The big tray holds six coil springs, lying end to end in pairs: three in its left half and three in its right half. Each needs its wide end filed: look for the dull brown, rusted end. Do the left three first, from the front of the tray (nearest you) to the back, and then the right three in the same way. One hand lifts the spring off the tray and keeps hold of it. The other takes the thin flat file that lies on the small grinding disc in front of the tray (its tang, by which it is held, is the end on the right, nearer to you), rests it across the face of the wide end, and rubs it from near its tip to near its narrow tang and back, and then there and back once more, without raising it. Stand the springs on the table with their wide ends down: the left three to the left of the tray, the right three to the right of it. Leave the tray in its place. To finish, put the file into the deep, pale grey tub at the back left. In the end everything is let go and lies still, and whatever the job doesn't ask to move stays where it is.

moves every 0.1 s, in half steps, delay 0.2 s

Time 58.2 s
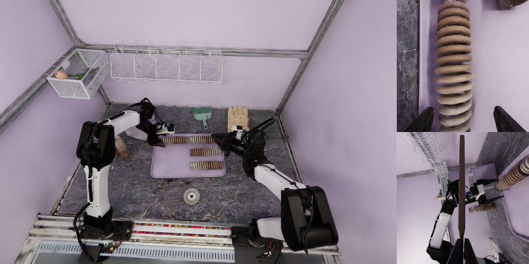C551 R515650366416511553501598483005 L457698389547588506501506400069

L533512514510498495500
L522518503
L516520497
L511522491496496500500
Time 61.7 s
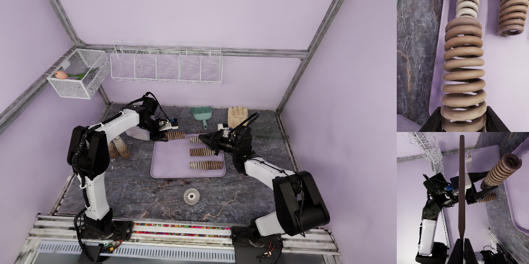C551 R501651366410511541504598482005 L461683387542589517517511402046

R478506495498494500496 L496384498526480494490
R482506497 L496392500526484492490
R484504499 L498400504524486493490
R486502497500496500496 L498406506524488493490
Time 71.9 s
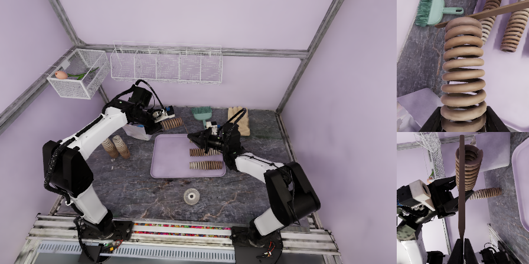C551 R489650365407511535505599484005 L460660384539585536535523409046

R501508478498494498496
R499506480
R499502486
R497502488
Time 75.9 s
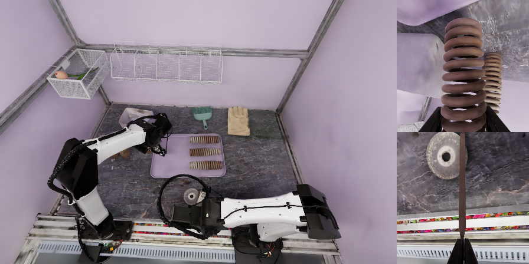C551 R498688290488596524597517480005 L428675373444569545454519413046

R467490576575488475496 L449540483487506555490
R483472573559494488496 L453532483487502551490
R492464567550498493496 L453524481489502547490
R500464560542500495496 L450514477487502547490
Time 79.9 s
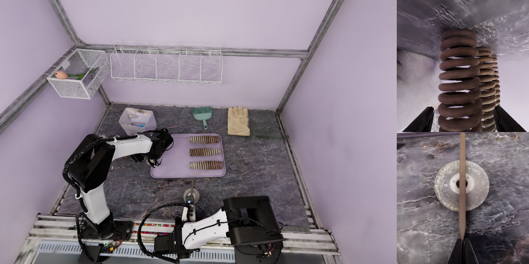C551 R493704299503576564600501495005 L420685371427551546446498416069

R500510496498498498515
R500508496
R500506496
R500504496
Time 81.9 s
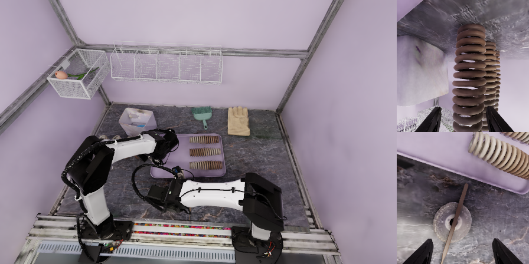C551 R493687319518589543589467531069 L428679369430551550445506417040

R503496488481464483500 L491518481490492505500
R497492484490480493500 L487520487490494505500
R493490490494488498500 L489522491490496505500
R492490493498494500500 L492522493488496505500
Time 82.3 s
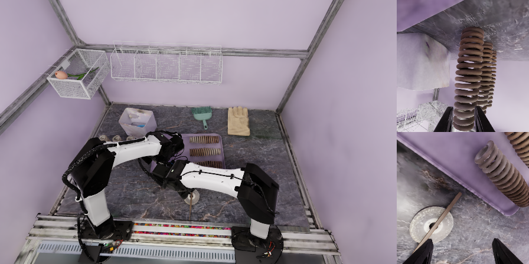C551 R496687325523592532572462557069 L433676365431551551446511417024

R492490495 L492520493490496505500
R494492498 L494514494492498504500
R498496500 L498504498
hold
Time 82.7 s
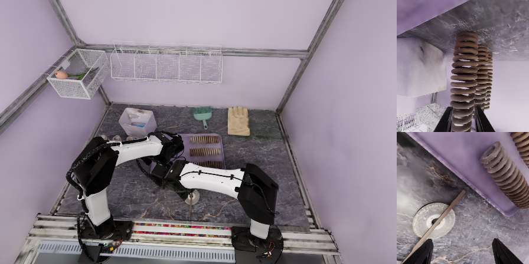C551 R495686324523592531569462561069 L432679364429552548447507415024

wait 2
R516500503496496500500 L496490496508498494500
R530498502492492499500 L494484492513496487500
R567498510482476493500 L485466477530490470500
R595494518471462492500 L476448463547486455500
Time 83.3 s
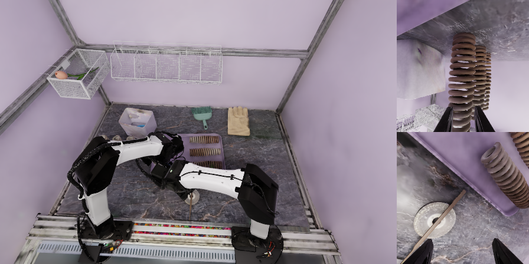C551 R495686323523592531568462562069 L431679363429552547448506415024

R601488544462442494500 L473432450564480434500
R590486562454424497500 L479426445575474421500
R546492587450410499500 L494438436575470411500
R506494602450402503500 L508450429572468407500
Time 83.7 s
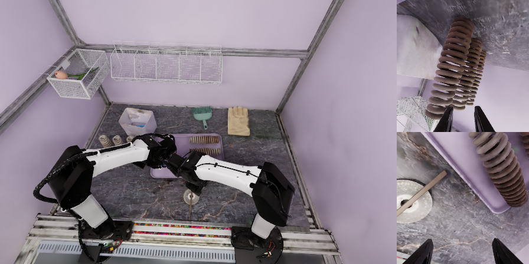C551 R510685328523595520557470576069 L426672357436556553458533415024

R459494607457406511500 L531470420566464402500
R442500596463414512500 L541484411560462400500
R454504559468434508500 L560504404552456397500
R466504534474450506500 L570518397545452393500
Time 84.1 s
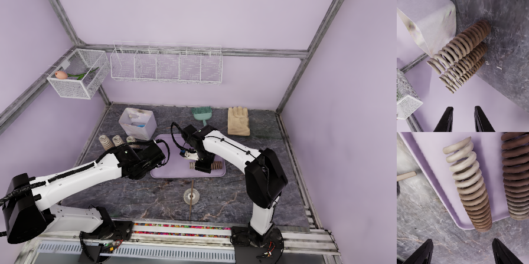C551 R511683348517598508525487596069 L428662346454560566493572431024

R488504505480470503500 L586534396537448391500
R502504494486482501500 L598546396533444392500
R509504489488492501500 L612560397525442394500
R507504492492496500500 L626564398521442392500
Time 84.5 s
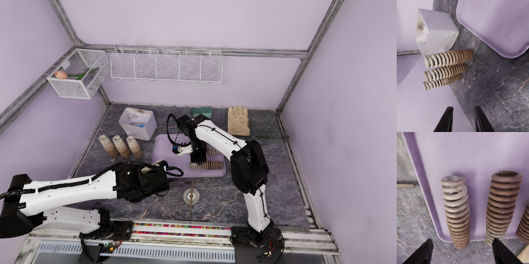C551 R504683355513599503502497600069 L442664331474563573537576447024

R506504496494498502500 L636564403515442393500
R504504498 L639564411511444395500
R504504498 L641568417506448399500
R502504496 L643572417502452404500
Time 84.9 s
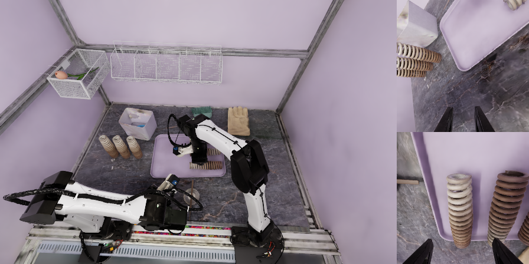C551 R505683354513599501499499600069 L462674314485565575574558465024

R502504496 L631568424499460414500
R502504496 L622562428497464422500
R502504496 L591544446496472438500
R502504498 L572530459497478452500
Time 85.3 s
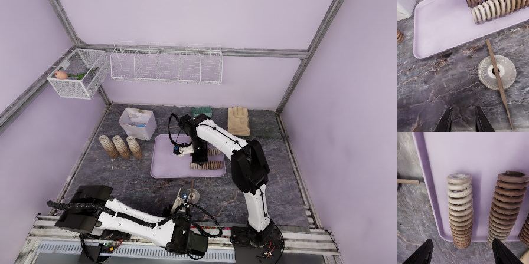C551 R505683354512599500499500600069 L482686302495567574596524484024

L541516475498488468500
L525506486499494480500
L513502491499498488500
L510502493502500494500
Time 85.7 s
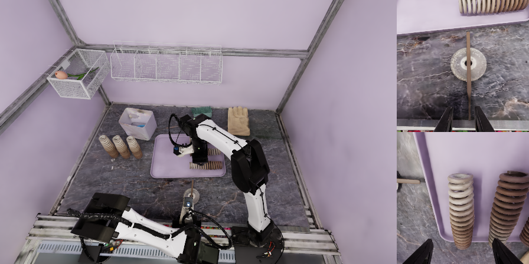C551 R505683354512599500499501600069 L492691297502569573600504494024

L508500494
L508500494
L506500494
L506500496
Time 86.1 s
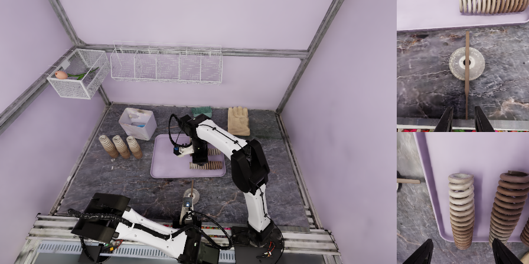C551 R505683354512599500499501600069 L492691297502569573600501496024

L504500500
hold
hold
hold
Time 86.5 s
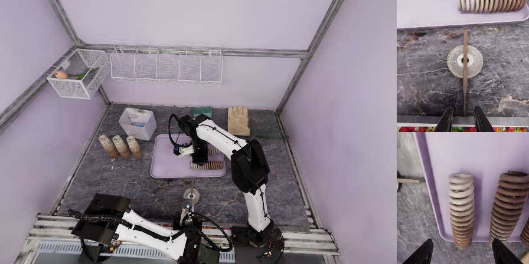C551 R505683354512599500499501600069 L493691296503569573600500495024

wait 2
R502506500 L500504504
R502512500 L500512506
R504528500 L500530508500502500500
R504540504 L499546512
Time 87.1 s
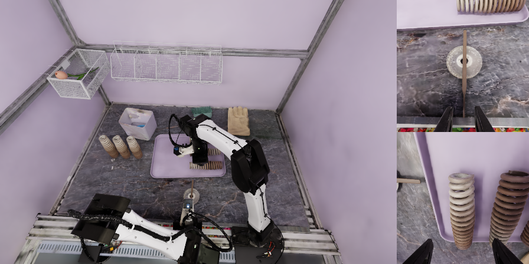C551 R505684353513599499499501600069 L493691296504568573600500495024

R504552506502498502500 L495558514500504504500
R503556510504498504500 L495564518500504504500
R497556514506498506500 L497556518
R495556516506498506500 L497546514
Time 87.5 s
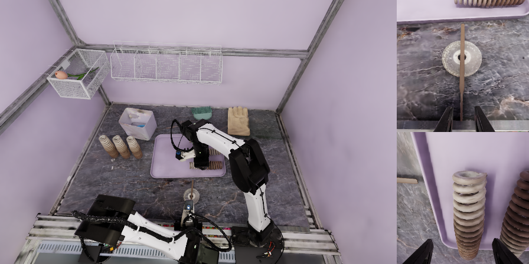C551 R508691352515599496499504600069 L494697296505568573600499494024

R491546517506498506500 L499530510
R491538517506498506500 L497522508
R491524515506498506500 L495514510
R493516512506498504500 L491512511
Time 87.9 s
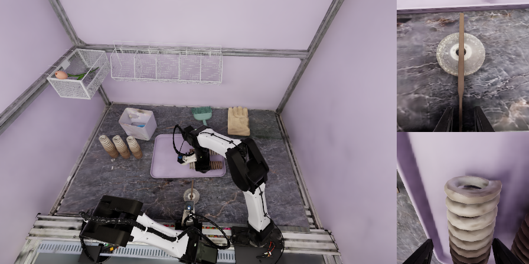C551 R509699352515599497499504600069 L495703298507569573600498493024

R493508510504498504500 L487510511500502506500
R495504508 L485508509500502508500
R494504506 L485508509500502508500
R496504504 L490504507
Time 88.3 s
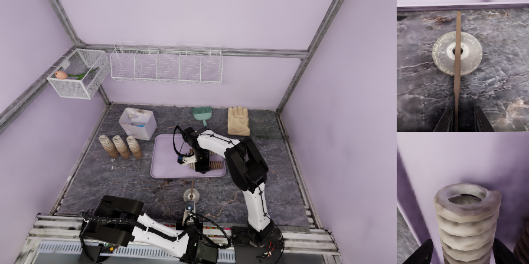C551 R508702353514599498499502600069 L495704298507569572600497493024

R496504504 L494502504
R496502504
hold
hold
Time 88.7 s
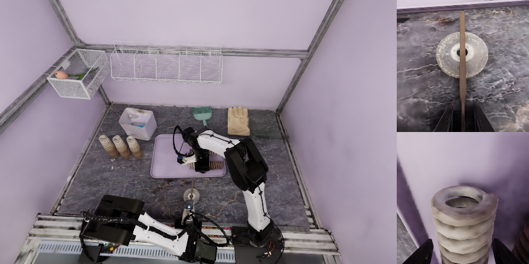C551 R508702353513599499498501600069 L494704299506568573600500492024

hold
hold
R498498500500500502460 L500498500500500498476
R498498500500500500460 L500498500500498498476
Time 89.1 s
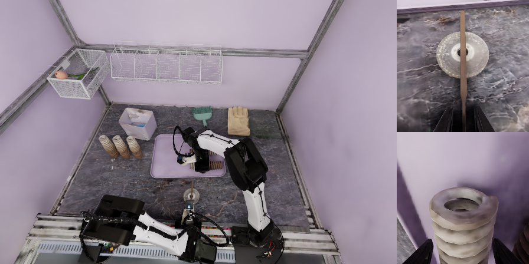C551 R508702353513599499498501600069 L493705299506568573600500492024

R500498500500500500460 L500498500500500498492
R500498500500500500460
R500498500500500500460
R500498500500500500460
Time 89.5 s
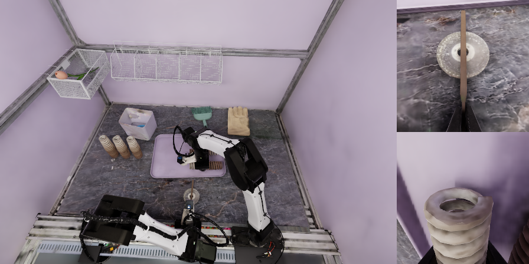C551 R508702353513599499498501600047 L493705299506568573600500492005

R500488500
R500480500
R500458500
R500434500
R502414506510512501490
R507404512520522503490
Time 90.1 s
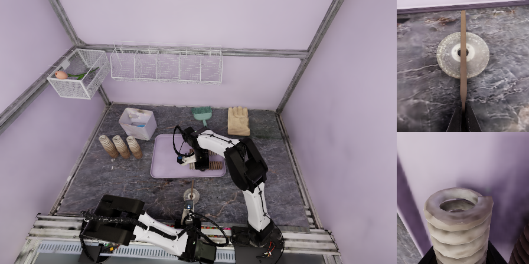C551 R507701353513599498498502600047 L493705299506568573600500492005

R513408515536544506490
R513406523551560509490
R516412535567578514490 L502488498
R517424547575590519490 L502478498
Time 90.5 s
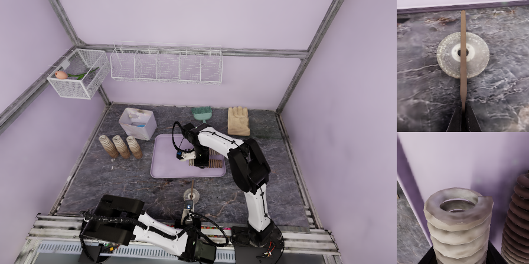C551 R507695354511599502509497600047 L493705299506568573600500492005

R509426556580598529490 L498454502496496498496
R504422564586600537490 L494434506494494496496
R499408574591602546490 L481408521481484487496
R497398578594602554490 L470392536469476478496
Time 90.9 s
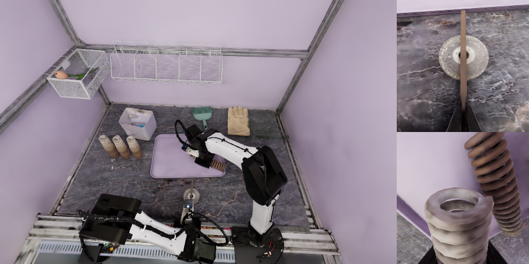C551 R512690355512597522547475585047 L493702299507569572600499492005

R497388580594600562490 L454382559452466463496
R497382582596598568490 L440386572441460452496
R499378580597596574490 L439394582434462442496
R499372580597596580490 L451398583434470434496
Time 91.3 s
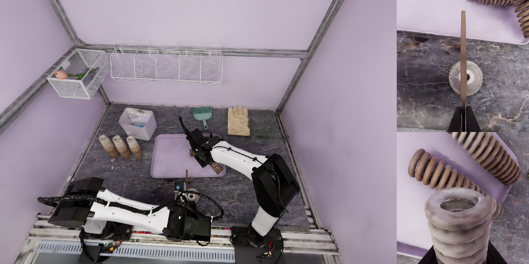C551 R514685361511588546582466546047 L489682308511578562597479509005

R499366578598592586490 L473404586443484425496
R501358578600590592490 L494404591453494415496
R503354574600588598490 L510406600472506406496
R506350572603586602490 L523404611490514396496
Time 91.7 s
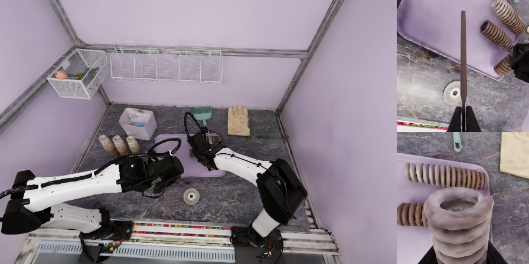C551 R515680367513575566599483500047 L476663328528585544577453543005

R510348567603582608490 L527412613515524393496
R512348561605580610490 L527412615539530389496
R515350555603576614490 L530420600562536396496
R519352549604574618490 L532416592580538405496
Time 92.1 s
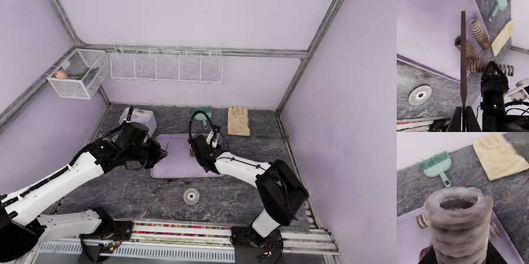C551 R516674374516557581591523466047 L469655348559569542544429555005

R523360543604570620490 L553412573583542423496
R528372536602566622490 L564418566582540435496
R530384528597560614490 L573426550565538452496
R533388522591556609490 L578426531552534465496
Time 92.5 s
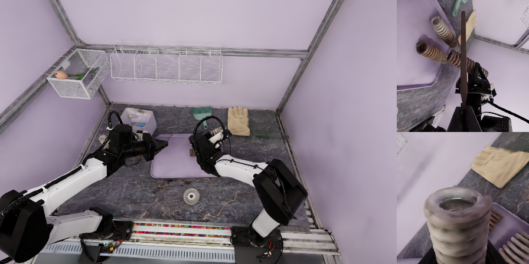C551 R518665380521536591559570459047 L470655361581535547518409537005

R531390516580546593490 L565422512540528473496
R529396508571538578490 L552420501533522480496
R522404505558530559490 L536428500529516482496
R520416501547524545490 L526446500521512487496
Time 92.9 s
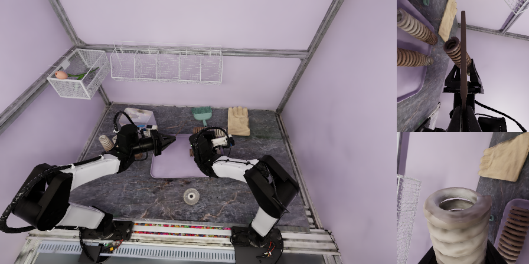C551 R520662383529521593521594472047 L477654366589518541510403522005

R518424499538520534490 L520458501517512489496
R516426499534516530490 L518464503515510491496
R516428499534516526490 L518464503513510491496
R514428499532514526490 L518464503513510491496
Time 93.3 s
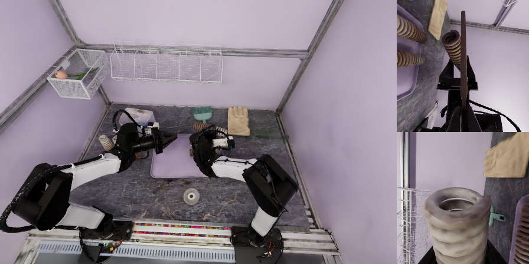C551 R521659383532517593510597479047 L479650365591514540507402517005

R512432499530512524490 L516466503513508491496
R508440500525510520490 L512472499512506493496
R504446500523506517490 L506482500508502496496
R500452502519502515490 L502490500
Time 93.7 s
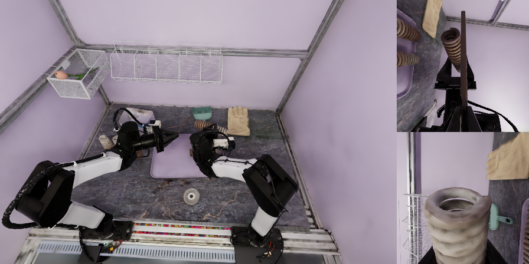C551 R522657383536513593505599484047 L481647366592510537506401514005

R498460502515500511490 L500496502
R496472502508498507490
R494486502
R496500502
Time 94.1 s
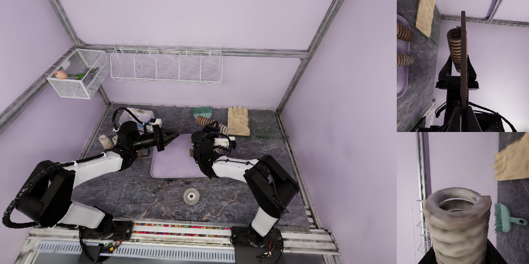C551 R523651383538508592498600493047 L481645365593508536504401511005

R496508502
R496510502496496496490
R496510500496496496490
R496510500496496496490
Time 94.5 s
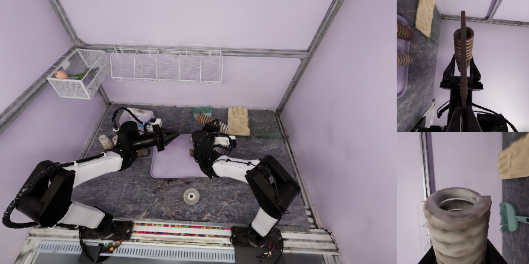C551 R523649383538506592496600495047 L481645365593508536504401511005

R496510500496496496490
R496510500
R498508500
R500508500
R502508498
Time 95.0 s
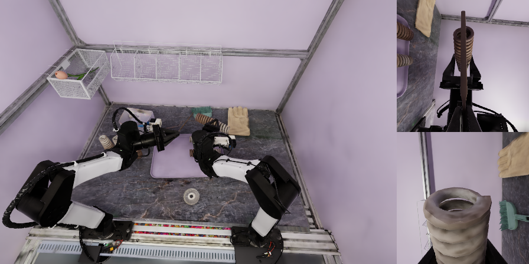C551 R522649383537507593496600495047 L481645365593508536504401511005

R502506498
R502504498
R502504498
R502504498
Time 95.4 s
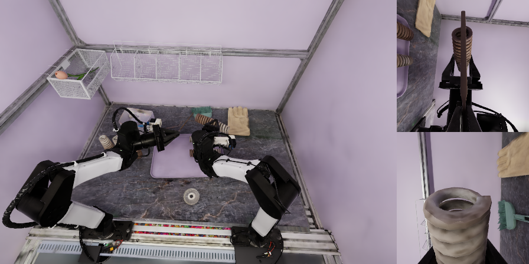C551 R522650383536507593497600493047 L481645365593508536504401511005

hold
hold
hold
hold
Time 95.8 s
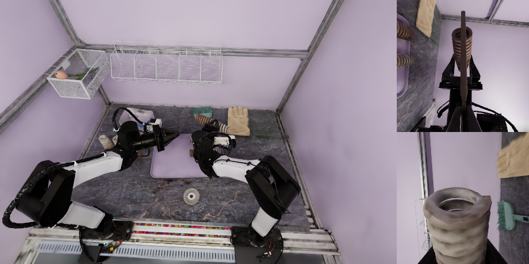C551 R522650383536507593498600493047 L481646365593508536504401512005

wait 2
L508498498502504500496
L516498495
L522498495502506500496
L522502493500506500496
L516504497
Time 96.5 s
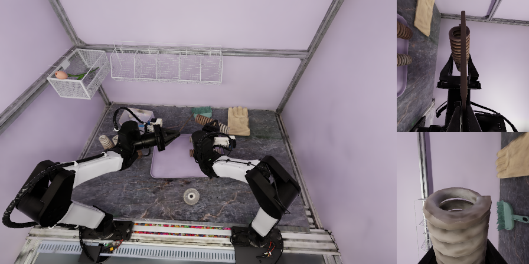C551 R522650383536508593498600493047 L483645365593508535504401511005

L510504499500504500496
L508504500
L506504500
L506504498
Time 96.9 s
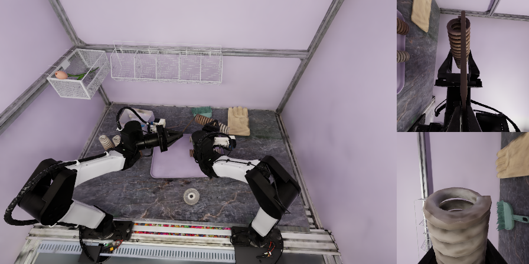C551 R522650383536508593498600493047 L485645364594508533504401511005

L506502498500502500496
L508502498
L508502500500504500496
L508502498
